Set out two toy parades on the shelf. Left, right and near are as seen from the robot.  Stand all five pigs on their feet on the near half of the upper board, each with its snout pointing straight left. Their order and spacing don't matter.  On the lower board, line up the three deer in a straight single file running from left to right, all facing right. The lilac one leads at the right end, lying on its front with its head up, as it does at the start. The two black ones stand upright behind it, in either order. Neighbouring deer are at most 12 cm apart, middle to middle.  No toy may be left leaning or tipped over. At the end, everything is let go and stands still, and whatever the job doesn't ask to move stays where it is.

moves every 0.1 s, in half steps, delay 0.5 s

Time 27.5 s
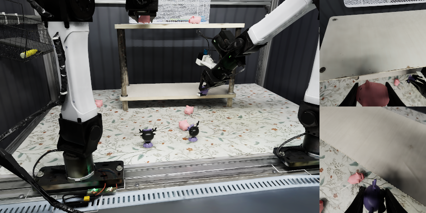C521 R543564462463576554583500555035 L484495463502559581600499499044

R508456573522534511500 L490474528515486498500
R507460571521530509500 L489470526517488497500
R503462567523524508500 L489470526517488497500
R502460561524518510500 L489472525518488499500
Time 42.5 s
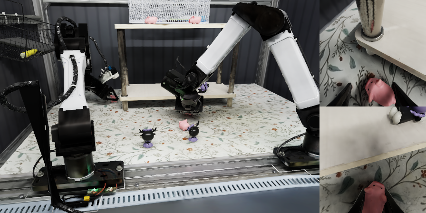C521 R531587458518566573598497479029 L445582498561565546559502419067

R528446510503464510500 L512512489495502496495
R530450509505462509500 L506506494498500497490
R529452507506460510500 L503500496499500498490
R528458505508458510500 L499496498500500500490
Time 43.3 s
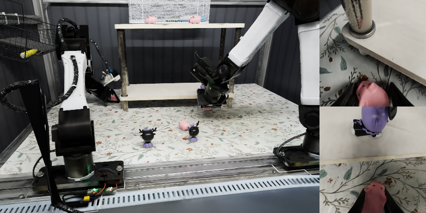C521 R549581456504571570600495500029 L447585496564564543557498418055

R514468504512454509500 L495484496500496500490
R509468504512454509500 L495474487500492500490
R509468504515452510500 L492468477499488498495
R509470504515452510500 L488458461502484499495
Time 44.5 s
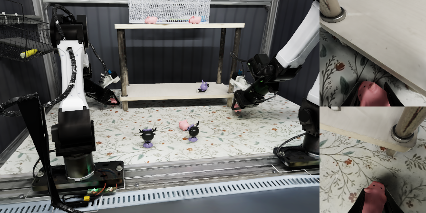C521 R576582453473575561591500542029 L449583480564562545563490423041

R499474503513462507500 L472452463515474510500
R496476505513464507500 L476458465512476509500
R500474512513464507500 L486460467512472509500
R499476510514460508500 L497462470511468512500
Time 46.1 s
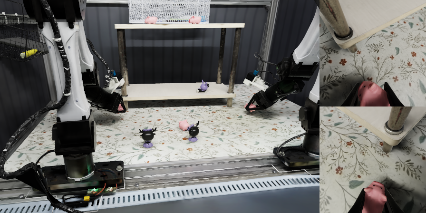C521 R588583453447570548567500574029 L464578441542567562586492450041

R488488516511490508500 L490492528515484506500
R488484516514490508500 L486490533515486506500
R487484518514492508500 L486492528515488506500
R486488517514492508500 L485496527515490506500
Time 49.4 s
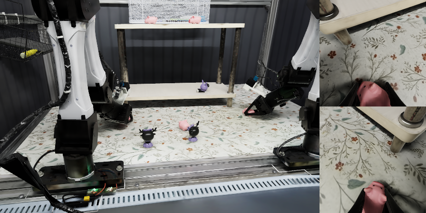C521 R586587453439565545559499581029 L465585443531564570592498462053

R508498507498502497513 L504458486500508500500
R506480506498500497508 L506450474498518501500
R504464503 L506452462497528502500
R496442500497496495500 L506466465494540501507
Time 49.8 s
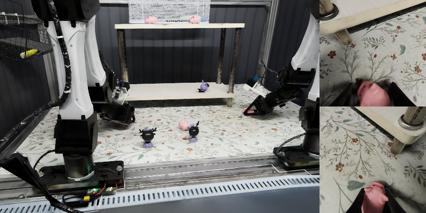C521 R586587453438564545558500581040 L465584442531565570592498462064

R486422496501492493500 L508480468494548501507
R472414490500486491500 L511492483491552500511
R455420477494482490500 L513492490493552499508
R453436469490482490500 L516494496495548498500
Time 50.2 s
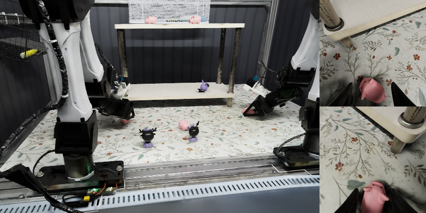C521 R586587453438566543558501582054 L465577440533563570591499458064

R447446466490482490509 L516494491496544497508
R442450466490482490509 L516494484497540495508
R435448465491480489505 L516492484497538495500
R455458477495486491500 L516492484496530493500
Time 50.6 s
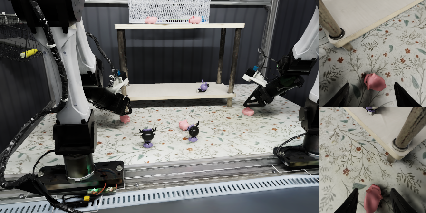C521 R583575454438567541553498585054 L463574440543565563582500443078

R455460477497490490510 L518502483496524493500
R448460476496490493510 L520512482496518493500
R431452474498486492505 L519520485496516493500
R450456484502490495500 L516514487498512492500
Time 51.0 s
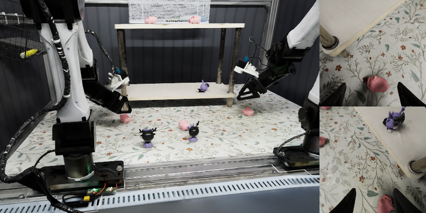C521 R573567450436571530541499591062 L464573442552566555572501431085

R452458488502492495509 L515506490500512491500
R446460484500492496509 L513496490501510493500
R430454481501488497505 L512496489501508493500
R447460486502492499500 L512496489499508494500
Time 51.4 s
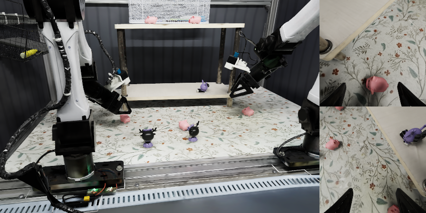C521 R563563446435573521531500595071 L465575441556566550567500426085

R449464487501494497500 L512496489498508492500
R444468485500492496500 L510498490499506494500
R427462483501488497500 L506500490497504495500
R444470490502492499500 L503500494
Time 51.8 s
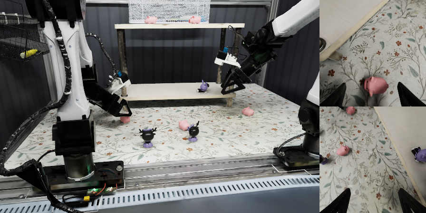C521 R553558443435574515522499598080 L465576441557566549566500425085

R449474490499494498500 L502502495
R442474486499492498500 L501502497
R425466484500488500500
R442472486501492502500
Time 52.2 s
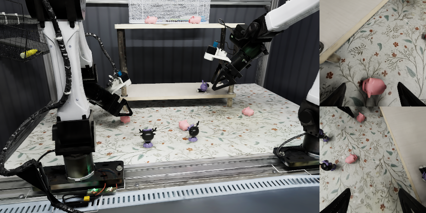C521 R541553439434574509512499599080 L466575441560564548563499423085

R445472487501492502500
R441472485501490502500
R421466482502486503500
R440472483502490503500
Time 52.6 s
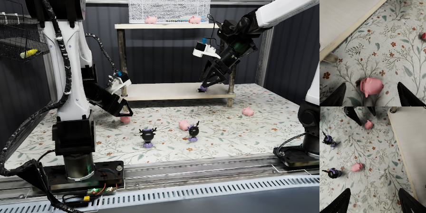C521 R533551437433574504505499600080 L467575440561564547563498422085

R443474479500490504500
R439474477499488507500
R422470475500484509500
R436472476500486509500
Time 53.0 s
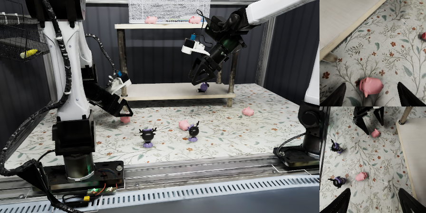C521 R523548434432574498497499600080 L467575440561564547563497422085

R438474470499488510500
R435474465499490510500
R420472455500486512500
R435474465500490512500
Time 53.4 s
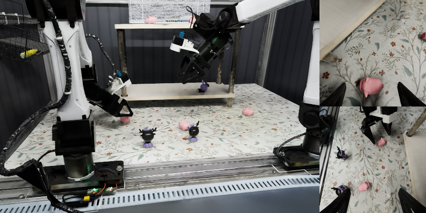C521 R513546430432573493489499599080 L467575440561564547563497422085

R441482464501496511500
R442490457501500511500
R442494457501504511500
R448516444501504506500
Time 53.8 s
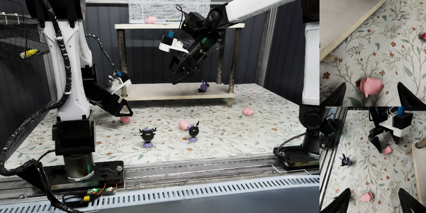C521 R502546423432572485479500598080 L467575440561564547563498422085

R463534445499506503500
R470540450501508502500
R476542452503510505500
R479542454505510509500
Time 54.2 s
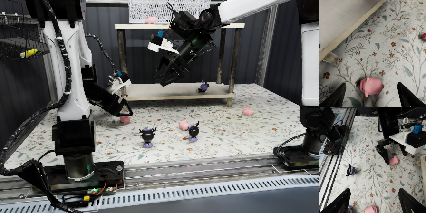C521 R494545415430569482475500597080 L467575440561564547563498422085

R485544456505510509500
R484514475507510512500
R481504486508508514500
R482500492507508517500
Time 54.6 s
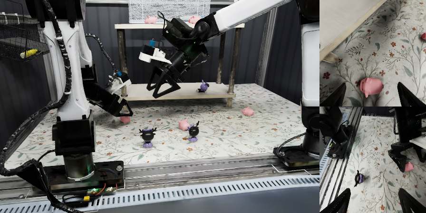C521 R492555404432571481475503597080 L467575440561564547563498422085

R487508489506508515500
R490512485506506510500
R487504489506506510500
R484494495507506512500
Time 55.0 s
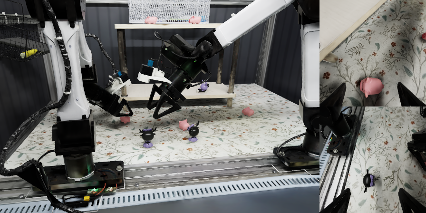C521 R492564397433572481476503597080 L467575440561564547563498422085

R486498499504506511500
R488502500503506510500
R488504500504504507500
R487508498503504505500
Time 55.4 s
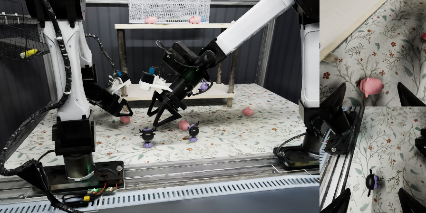C521 R493568394432571482476502597080 L467575440561564547563498422085

R489510497503504505500
R490506499503504505500
R491502500503504505500
R490494503504504507500
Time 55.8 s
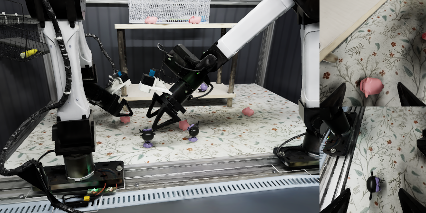C521 R492570393430570483477501597080 L467575440561564547563498422085

R490492503503504505500
R492494502503504505500
R492494502503504505500
R494494501503504505500
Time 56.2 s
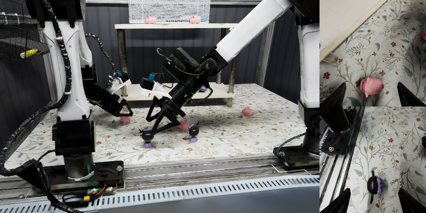C521 R492572393431570483477501597080 L467575440561564547563498422085

R496494500
R497494502
R498494501
R498494501
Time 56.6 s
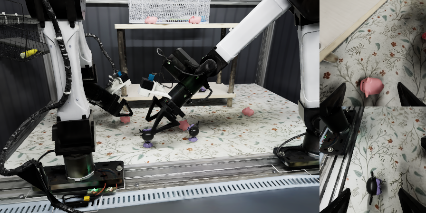C521 R491572393429569484478499598080 L467575440560564547563498422085

R500496500
R502496499
R502496499
R502496499
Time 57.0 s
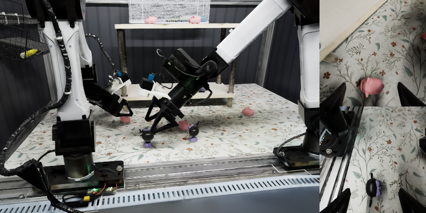C521 R491572393429569486479499598080 L467575440560564547563498422085

R500494500
R500494500
R500494500
R492514498 L504516503
R486534496 L507532505
R482554496 L510544506500498500500
R484576495498502497500 L511546503
R490572499497502495495 L512536498
R493554499499502498495 L510526494
R494528501500502500490 L508518493500498500495
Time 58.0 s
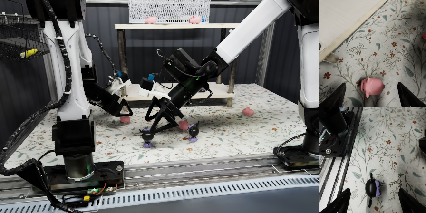C521 R489572393427567486479498598080 L466577441560564548563498423086

R494518501500502500490 L509516491499500498495
R497518502499502498490 L509516488497500499490
R500520500499500498490 L510516485495500498490
R500520500498500497490 L509514484495500498490
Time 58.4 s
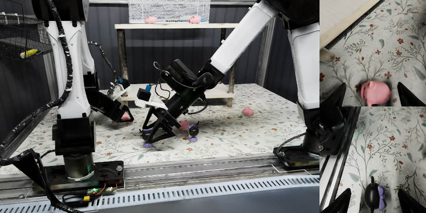C521 R489581392429569485479499598076 L467582443559564549564499423086

R502520499498500497490 L511514483495502498490
R503520498498500497490 L510514481495502498490
R502512499499500498490 L510514481495502498490
R500504500499500498490 L507510484495502498490
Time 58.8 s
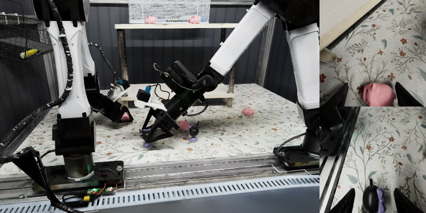C521 R488580392427567486479498598061 L466583443559564550565500424073

R500500500500500500490 L505504493497500499490
R500498500500500500490 L503500496500500500490
R500500500500500500490 L501500497500500500490
R501494502500506500490 L500484500500500500490
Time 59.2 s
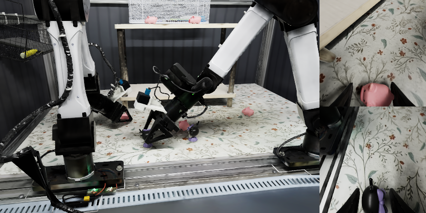C521 R488582392428568486480499598046 L467584442559564549565499424059

R500488504499512498490 L499470503500500500490
R502480512500520500495 L499444507500500500495
R507472521500526500495 L500422516503500501495
R514464538502534499495 L500400525505500502495
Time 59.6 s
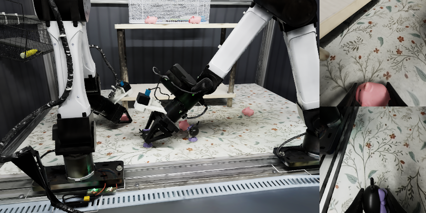C521 R488583392428568486480499598033 L468584441559564548564498424045

R517456552502538499505 L501396522503500501505
R515452551503536501500 L500414512
R518452561502536503500 L500416504
R524456572501538502500 L500414500
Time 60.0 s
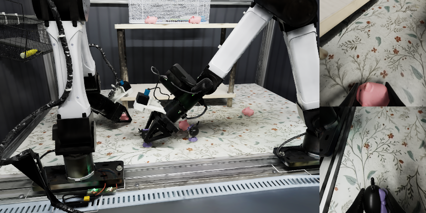C521 R488582393428569491488500599033 L468578442559564548564498423044

R529460578501538502500 L500408500
R529458582503538501500 L498398501498496501500
R531456581504538503500 L498396497497494499500
R532458578504536503500 L498400492497492499500
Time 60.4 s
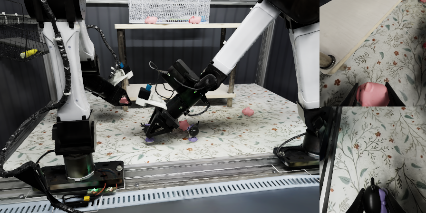C521 R489579398428569501501500600033 L468567445559564549564499423044

R534456582502538503500 L497398490496488500500
R535456584502538503500 L497398490497482502500
R534456582502538503500 L497400490497480502500
R533454585504538503500 L494396490497474502500
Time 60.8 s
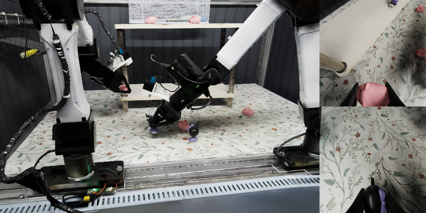C521 R494576410431570516522500598033 L468552447559564550565499424044

R531450586505538504500 L491396491497470502500
R526444584506536506500 L491398491497468502500
R525438587508538510500 L490396494498464501500
R525436587509538509500 L488394495498462501500
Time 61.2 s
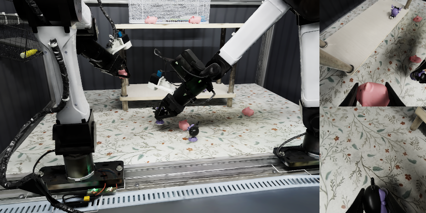C521 R499575420435571525536500593033 L467540447555565552570498428044

R525436582509538509500 L486398496498462501500
R526434584508540507500 L487396501500460500500
R530434586508542507500 L487398505500458500500
R527438579508538507500 L486414508498460501500
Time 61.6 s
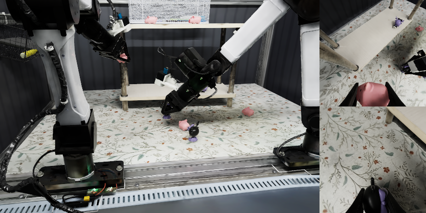C521 R504575431442573535552500585033 L467526447548566558578498438044

R532442583507542505500 L486420519497458499500
R536446585507546505500 L483426528496454500500
R527452570506538503500 L485444522497462499500
R531458572505540502500 L484444529500458500500
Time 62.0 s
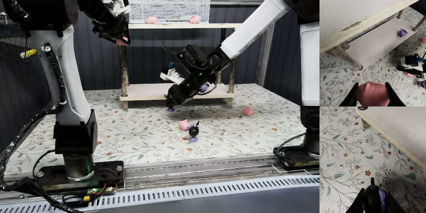C521 R508571441449572546567500575033 L467510448537566565587498451044

R534468575503544501500 L483446535500454500500
R538468582502552499500 L490442556504450500500
R541466587504558500500 L488446566506446499500
R538466582504558500500 L486466570504444500500
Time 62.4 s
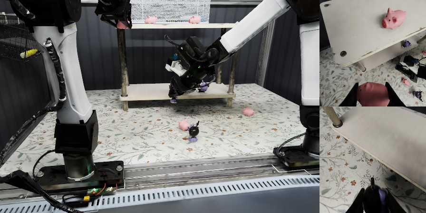C521 R512565452457570557580500561033 L467499453526567570594498467044

R537472571504554500500 L482476567505446502500
R535480554503544498500 L479486548505456502500
R533488548503538496500 L476492536506466503500
R530492543504532495500 L476492527506474503500
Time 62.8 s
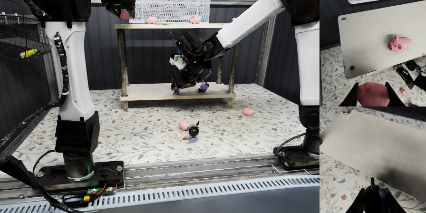C521 R515562463469570564590500543033 L469492461513567573599497485044

R526490543505526497500 L482486526508480502500
R524494535505520497500 L488490523508486502500
R519494531505514497500 L488494516508490502500
R515490526506510499500 L487490510508492502500
